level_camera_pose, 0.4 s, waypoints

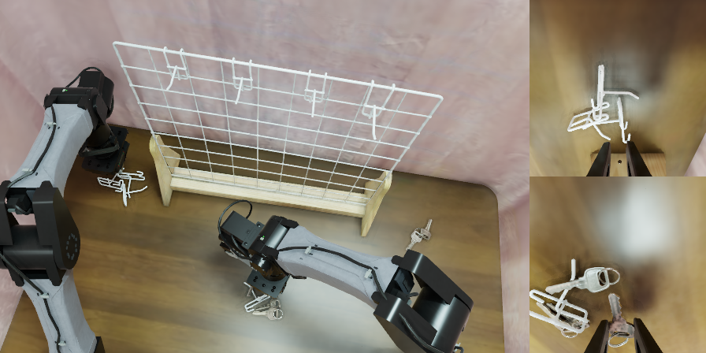R 30 911 172, 4 100 -1, 48 -1 87, 24. L -314 874 403, 0 100 -1, 17 1 99, 16. Camera 947, 1 92 40, 100 -1 0
R507728293504600499548499587024 L421718351500600499517501599016

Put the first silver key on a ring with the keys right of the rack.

R507723293501600499548500587021 L421718351500600499517501599017
